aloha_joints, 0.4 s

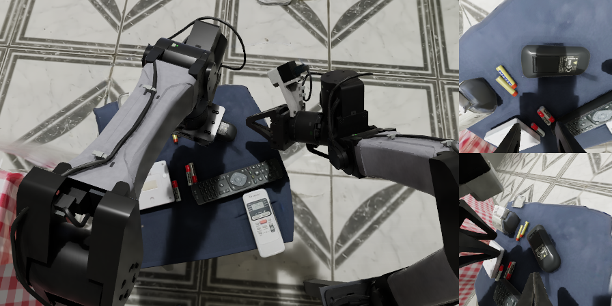R joints 6 101 38 23 -46 13, 361 -61 69, 44 78 -45, 45 -62 -64, 0. L joints -28 117 94 -65 -3 1, 356 56 76, 5 5 -100, -49 -87 -6, 39. Camera 97 31 716, 31 -5 -95, -17 -98 0
[-0.486, 2.042, 1.640, -1.131, -0.051, 0.025, 0.43, 0.112, 1.764, 0.660, 0.396, -0.808, 0.221, 0.00]

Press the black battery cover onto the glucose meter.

[-0.486, 2.042, 1.640, -1.131, -0.051, 0.023, 0.44, 0.113, 1.761, 0.657, 0.398, -0.798, 0.226, 0.43]
